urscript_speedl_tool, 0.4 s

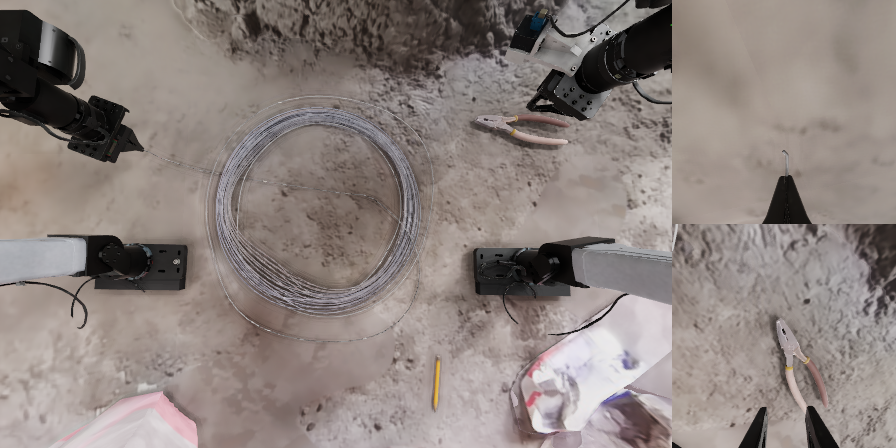R 327 408 240, -3 98 19, 53 -14 83, 29. L -421 502 199, 0 100 -1, 36 1 93, 1. Camera 559, -2 100 8, 100 2 0

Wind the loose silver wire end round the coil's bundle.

speedl(in_tool([0.000, 0.000, 0.000, 0.00, 0.00, 0.00]), a=5) # right
rq_move(175) # right
speedl(in_tool([0.112, -0.032, -0.009, -0.01, -0.01, 0.17]), a=5) # left
rq_move(255) # left
